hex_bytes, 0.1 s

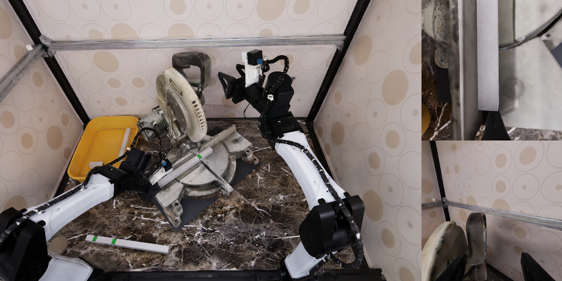R 56 410 608, -58 -12 81, 81 3 58, 63. L -210 770 424, 24 90 37, 64 14 -76, 0. Camera 882, -1 77 64, 100 1 0

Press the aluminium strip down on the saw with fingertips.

7FF7E98B181B80680656C8247EA7A58038037F9FFF
